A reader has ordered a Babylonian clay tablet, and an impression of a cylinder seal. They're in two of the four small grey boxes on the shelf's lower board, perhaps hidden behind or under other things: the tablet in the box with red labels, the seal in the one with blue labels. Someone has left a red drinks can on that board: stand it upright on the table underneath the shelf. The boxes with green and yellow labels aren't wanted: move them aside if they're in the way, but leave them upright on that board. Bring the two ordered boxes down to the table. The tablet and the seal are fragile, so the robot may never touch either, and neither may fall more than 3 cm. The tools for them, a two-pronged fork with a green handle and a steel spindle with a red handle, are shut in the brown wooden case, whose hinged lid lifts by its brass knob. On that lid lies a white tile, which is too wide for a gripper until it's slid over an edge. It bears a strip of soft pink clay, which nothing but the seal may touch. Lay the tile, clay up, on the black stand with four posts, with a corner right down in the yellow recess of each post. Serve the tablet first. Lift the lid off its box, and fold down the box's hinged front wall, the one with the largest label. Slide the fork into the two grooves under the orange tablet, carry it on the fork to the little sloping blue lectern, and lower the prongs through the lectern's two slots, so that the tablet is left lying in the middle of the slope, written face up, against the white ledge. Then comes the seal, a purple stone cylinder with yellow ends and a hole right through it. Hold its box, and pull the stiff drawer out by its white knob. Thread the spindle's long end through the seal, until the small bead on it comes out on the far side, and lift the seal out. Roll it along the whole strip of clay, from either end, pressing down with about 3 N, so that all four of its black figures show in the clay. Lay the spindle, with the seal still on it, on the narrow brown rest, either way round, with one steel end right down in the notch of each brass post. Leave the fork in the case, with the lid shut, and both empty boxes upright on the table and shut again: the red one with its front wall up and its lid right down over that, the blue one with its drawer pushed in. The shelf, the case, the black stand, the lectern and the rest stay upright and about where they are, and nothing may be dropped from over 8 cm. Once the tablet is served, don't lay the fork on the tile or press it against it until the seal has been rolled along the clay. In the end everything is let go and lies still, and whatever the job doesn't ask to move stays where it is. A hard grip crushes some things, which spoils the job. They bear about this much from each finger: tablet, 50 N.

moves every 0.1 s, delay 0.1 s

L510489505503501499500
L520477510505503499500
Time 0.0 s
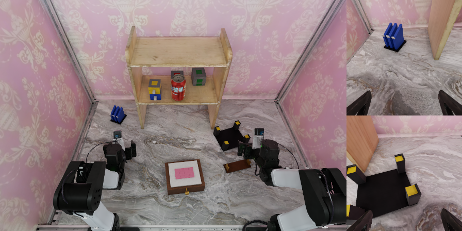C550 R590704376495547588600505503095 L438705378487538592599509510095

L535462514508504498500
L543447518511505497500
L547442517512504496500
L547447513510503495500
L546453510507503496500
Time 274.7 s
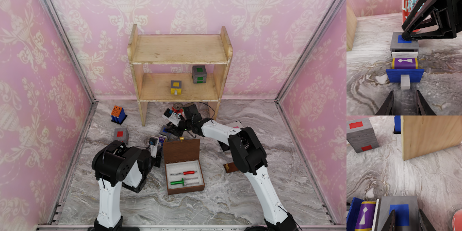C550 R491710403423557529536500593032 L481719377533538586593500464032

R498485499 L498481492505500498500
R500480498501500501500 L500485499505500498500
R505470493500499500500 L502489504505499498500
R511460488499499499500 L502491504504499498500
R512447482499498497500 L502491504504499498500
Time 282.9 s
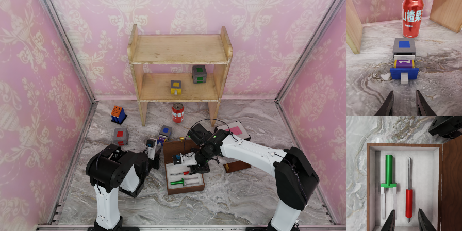C550 R517702340460591493486501599033 L480714374533534588594500465032

R501518506
R501517506
R501516505
R503518504
R503517503
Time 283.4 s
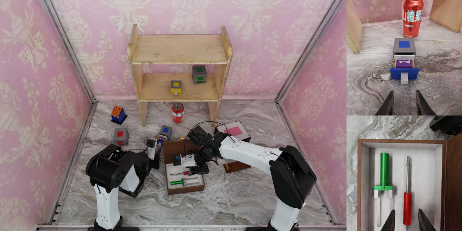C550 R517706341459591494486500599033 L480714374533534588594500465032

R503517503
R502517503
R503516503
R503514503
R503512503
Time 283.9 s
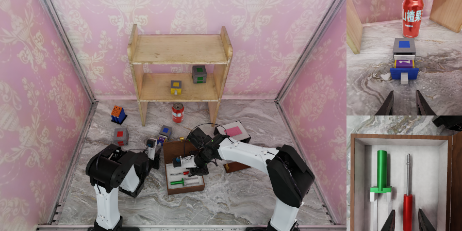C550 R517709341459591494486500599033 L480714374533534588594500465032

R503510502
R504510502
R504510502
R504510502
R504509501
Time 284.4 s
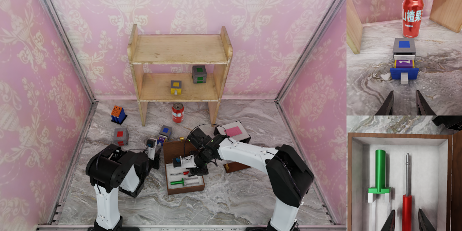C550 R517709341459591494486500599033 L480714374533534588594500465032

R502506500
hold
hold
hold
R500500500500500499473
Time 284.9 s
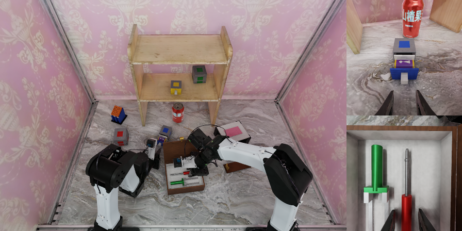C550 R518711341459591494487501599033 L480714374533534588594500465032

R500501500499500499473
R501501500499500499487
R501501501500500499494
R501500500500500499494
R501501500500500499494
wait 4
R501496500
R501491501
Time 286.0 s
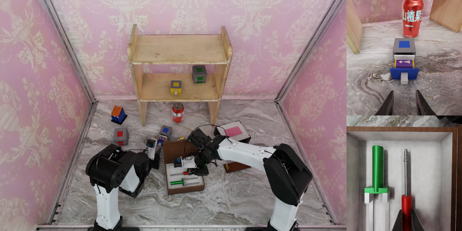C550 R518711341459591493486502599012 L480714374533534588594500465032

R501483501
R501476501
R499470502
R499466502
R499471501503500502490
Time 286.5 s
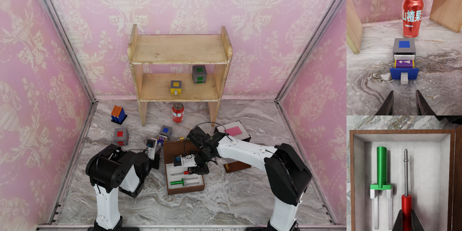C550 R518708341462592491486505599012 L480714374533534588594500465032

R499476501503500503490
R500480501504500503490
R499480503504501504490
R497480503505500504490
R497479503505500504490
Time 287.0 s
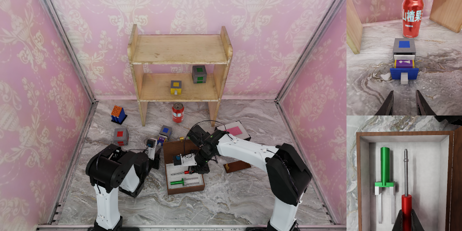C550 R518706340463592489486506599012 L480714374533534588594500465032

R497482503504500504490
R498488503503501503490
R498495502
R499500501
R499501501
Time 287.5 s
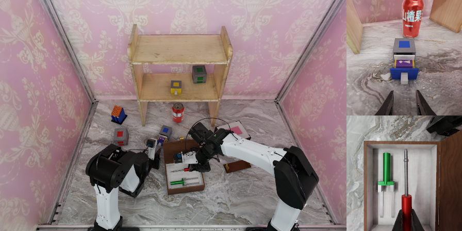C550 R518701341460591493486501599012 L480714374533534588594500465032

R499501502
R499501501
hold
hold
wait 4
R508494499 L497489500498499500518
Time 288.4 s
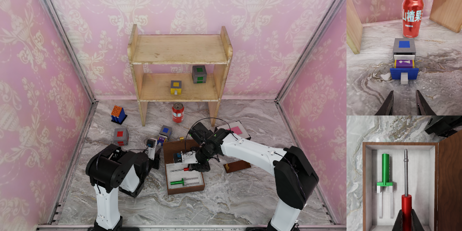C550 R518701341459591494487501599012 L480714374533534588594500465032

R515487498 L493477501497497501518
R529478498499502499490 L489462502495495501510
R540472498499503499490 L486453503494493501500
R547477498499506499490 L484462499490492502500
R549486497498508499490 L483475493485492504500
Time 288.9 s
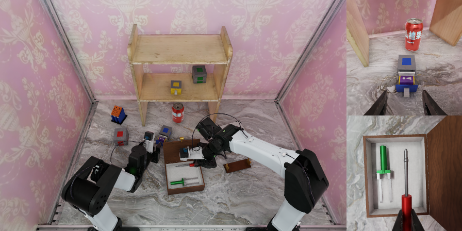C550 R525694344458591498493499600012 L479697376531531590594499467050

R543497494496507498490 L484490489483492505500
R542502495495507498490 L486491486482492505500
R542502497495508498490 L488487483482491504500
R540501497496508499490 L490483483484492504500
R539498497497508500490 L493476480484492503500
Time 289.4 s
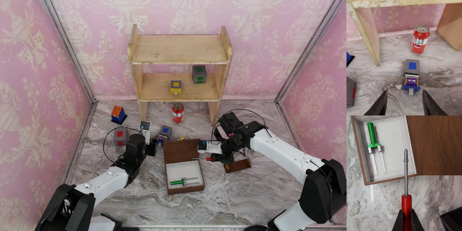C550 R545690348460591505510499599012 L475684374522544587597498476050

R538498496497508500490 L494474478483491503500
R529500494496505500490 L494482479485492503500
R523501493496504500490 L496480477485491503500
R519502492496503501490 L497481474484490504500
R514503490496501501490 L497482478487491503500
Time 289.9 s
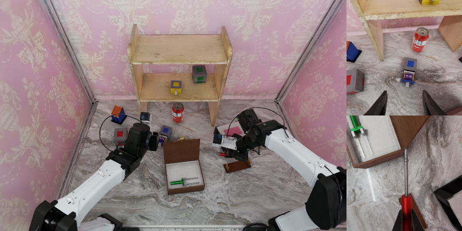C550 R557688350461591511522498597012 L478672369516556581599496483050

R509503490496500501490 L503481478488489503500
R502503489496498501490 L508487476486488503500
R499504489496497501490 L510489478487489503500
R498503489496497501490 L513492480489488503500
R498503489496497502490 L515497480490487504500
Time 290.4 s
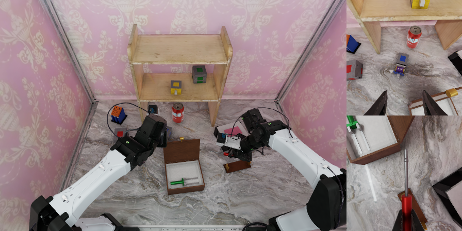C550 R560688351462592511525498597012 L486661363511565576599494491050

R498503490496497502490 L520499481491487504500
R498503491497498502490 L523498482493487503500
R499503493 L521498484494486503500
R499501496 L516497486496487503500
L512501487496488504500
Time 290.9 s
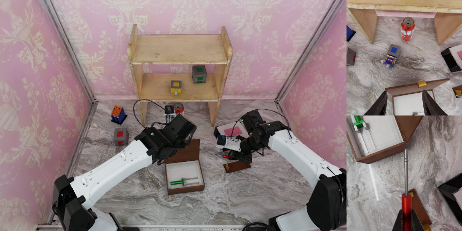C550 R560689348460591507523502597012 L503660358504571570600494500050

L506504488496489505500
L505505489496490505500
L503505491497491505500
L498503492498493505500
L494503496499494505500
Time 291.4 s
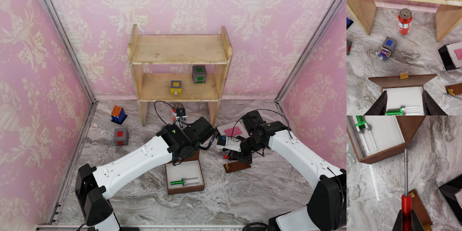C550 R559689348460591507522502597012 L509662355499575566600495508050

L492503499499496505500
L493503501500497505500
L494504502500497505500
L495505503500497504500
L495504504500497503500
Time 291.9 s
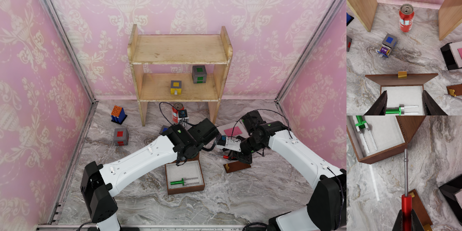C550 R559689348460591507522502597012 L510665355496576565599497510050

L495501503500498503500
L495498502501498503500
L495497501
L494497500
L494497500501498502500
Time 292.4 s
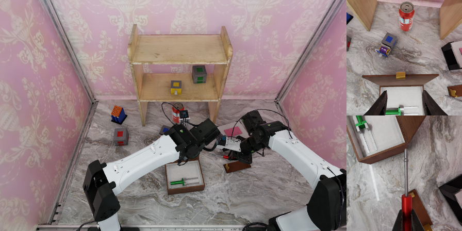C550 R559689348460591507522502597012 L511666355495577564599497510050

L494497500501498502500
L494498500501499503500
L494498500
L495499500
L497500499
hold
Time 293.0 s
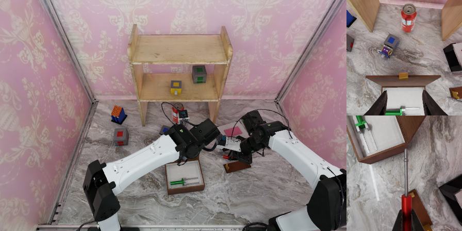C550 R559689348460591507522502597012 L510666356493576565599499512050

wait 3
L500502502
L500504503
L500506505
L500509507
L499512509
L500515509
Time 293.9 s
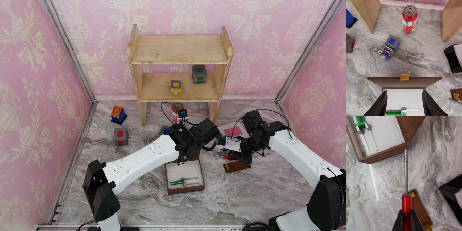C550 R559689348460591507522502597012 L509666357492575565599499512050

L501515509
L502515509
L502516509
L502517508
L503515506
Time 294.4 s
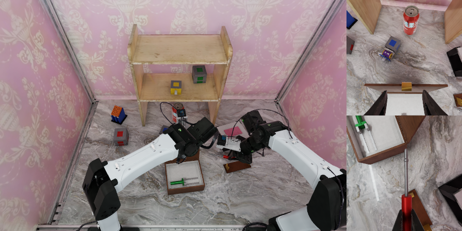C550 R559689348460591508522502597012 L508669360491575566599500513050

L503514505
L503514506
L503514505
L503514505
L503515504498502499500
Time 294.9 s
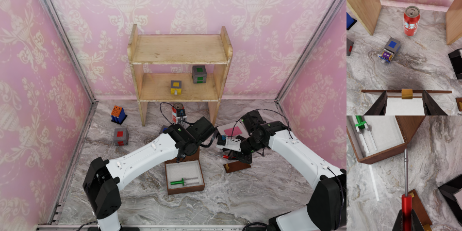C550 R559689348460591508522502597012 L508671362491574566599500513050

L503513503498502499500
L503512501497502499500
L504509500498502499500
L504509500498502499500
L504509500
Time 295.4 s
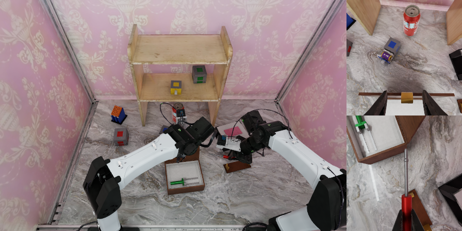C550 R559689348460591508522502597012 L508672363491574566599500513050

L503509500498502499500
L503508500
L502506500
L501503500
L500501500
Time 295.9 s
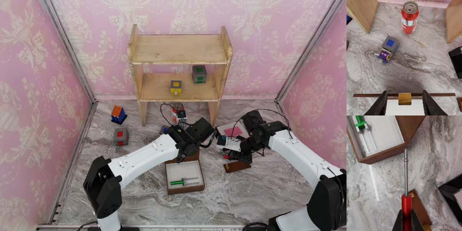C550 R559689348460591508522502597012 L509674363493575565599499511050

hold
hold
hold
L500499500500499500461
L500499500500499500461
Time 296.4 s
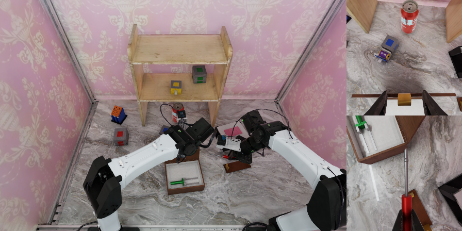C550 R559689348460591508522502597012 L509674363493576565599499511032

L500499500500499500479
L500499500500499500495
L500499500500500500495
L500499500500500500495
L500499500500500500505
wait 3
L501498492498500500500
L502497483
L504497469495500499500
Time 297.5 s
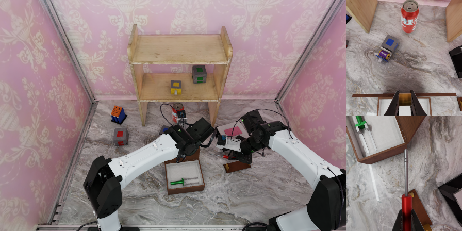C550 R559689348460591508522502597012 L509674362493576564599499511016

L504497458494499499500
L503498463494500499500
L503503460493500498500
L504507458492500497500
L504508460492500497500
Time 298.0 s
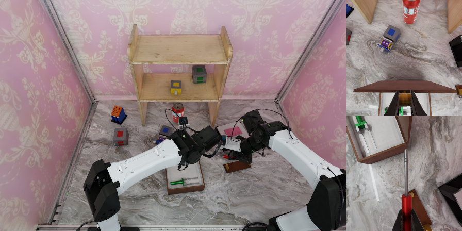C550 R559689348460591508522502597012 L510673352492579561599501513016

L504514457491500497500
L504519456491500497500
L503519462492500497500
L503525462491500497500
L503529464491500497500
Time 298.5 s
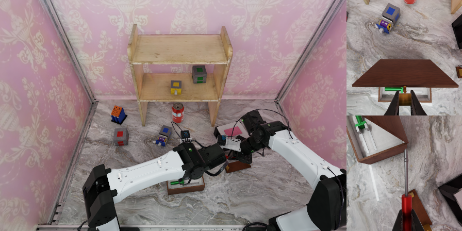C550 R559689348460591508522502597012 L512678336493584554599501512016

L503527469492500497500
L503531472492500497500
L503533475493500498500
L502529479494500498500
L502532483495500498500
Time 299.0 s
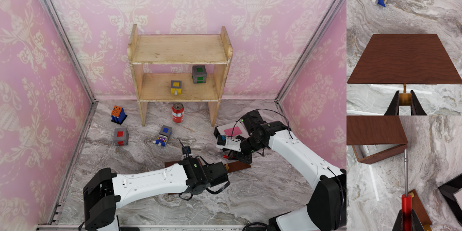C550 R559689348460591508522502597012 L513690324494589545599501512016

L502534485495500498500
L502534487495500498500
L501531491496500499500
L501526494497500499500
L500523496498500499500
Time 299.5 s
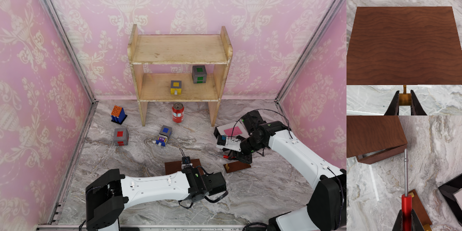C550 R559689348460591508522502597012 L514701319495592538599500512016

L500519497498500499500
L500516498
L500513499
L500513499499500499500
L500513499
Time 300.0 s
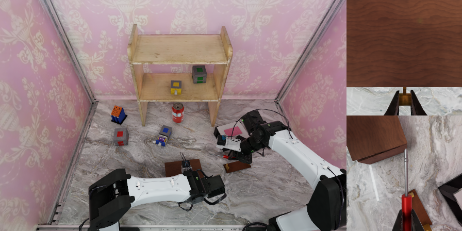C550 R559689348460591508522502597012 L514706318495593536599500512016

L500514500498500499500
L500512500
L500509500
L499505500
L499504500
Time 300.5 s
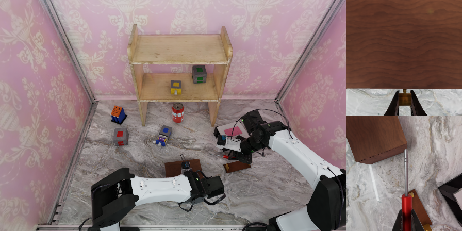C550 R559689348460591508522502597012 L514709318495594534599500512016

L499504500
L499503500
hold
hold
R491504508501501500490 L499501500500500500534
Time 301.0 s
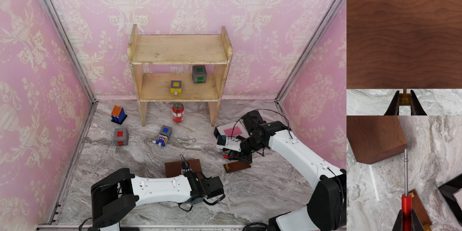C550 R559689348460591508522502597012 L514710318496594534599500512016

R481508515502502500490 L499501500500500500534
R470513523502503501490 L498500499500500500520
R465518527502504501490 L496500498
R467519528501505501490 L496500498
R466518528502506501490 L500490497
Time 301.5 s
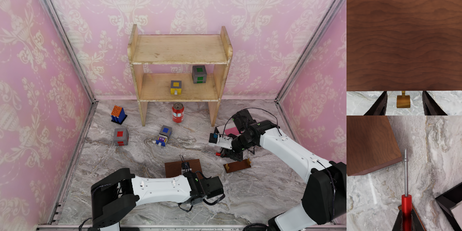C550 R550693354459591510523500597012 L514710319497594535599499512050

R465518530502506502490 L503481496500501499500
R464519529502506502490 L507473494501501498500
R464522528501506502490 L503465496502500496500
R463523527501506501490 L497459497503500496500
R470519522501505501490 L493464498503500497500
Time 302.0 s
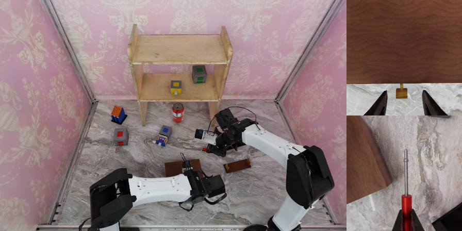C550 R538699362459590513528499596012 L515705318498594535599498512050

R471519521501505501490 L481471505504500499500
R472520520500506501490 L470479512506501501500
R473519520500505501490 L466485513506501503500
R473522517499505500490 L461486517507502504500
R474524515499504500490 L462487519508503504500
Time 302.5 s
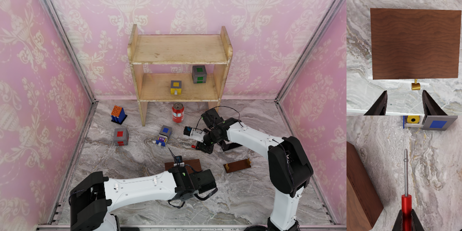C550 R527705370459590515532499595012 L506697321499592538599496512050

R474525516499504500490 L460487520509504504500
R475527513498504499490 L460483522509504503500
R478528510497504498490 L463481523510505502500
R480528507497504497490 L465481524510505501500
R482523506498503498490 L465481524510505502500
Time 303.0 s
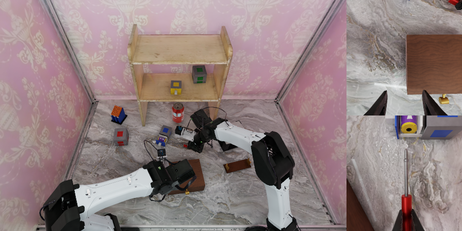C550 R518712374460590515535500594012 L490693327497590544599498511050

R484518505498502499490 L466481524510505502500
R486514505 L467481524510506502500
R490512504 L467481524511506502500
R494512501 L467481524511507502500
R497513498 L469481523510507502500
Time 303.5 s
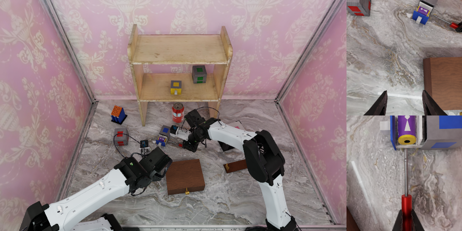C550 R513714377460590515537501593012 L474688336496585552599498510050

R498513498 L470481523509508501500
R498514498 L472481524509508501500
R498514498 L474482523509509501500
R498512498 L476480524510510500500
R499507499 L476478525511510500500
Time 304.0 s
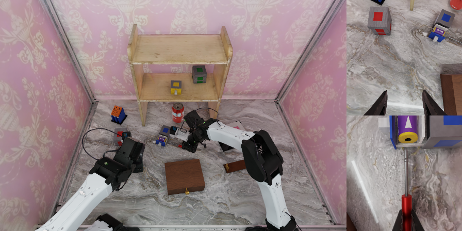C550 R513717376461591513537502593012 L456683344495580559600500509050

L477476526511510500500
R499498502 L489480521510510500500
R500498502 L492480520510511500500
L492479520510510500500
L488479521510508499500
